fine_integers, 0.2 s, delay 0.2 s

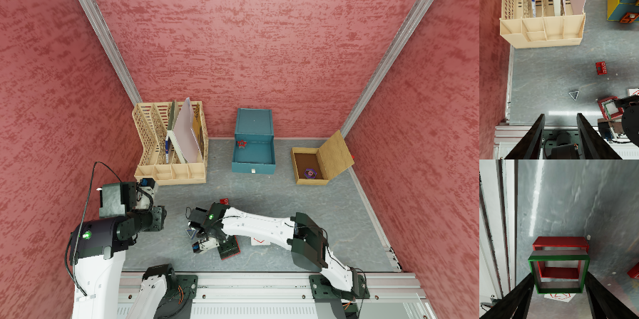R 134 99 56, -3 -9 -100, 94 33 -6, 69. L 177 321 235, 51 0 -86, 1 -100 0, 48. Camera -47 59 799, 63 -1 -78, 0 -100 1
13351,9858,5648,17943,25461,-1428,6859,17690,32147,23465,-30311,-95,-8248,4839

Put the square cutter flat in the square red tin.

13425,10130,5026,17865,25482,-1541,2716,17690,32147,23465,-30321,-84,-8258,4845
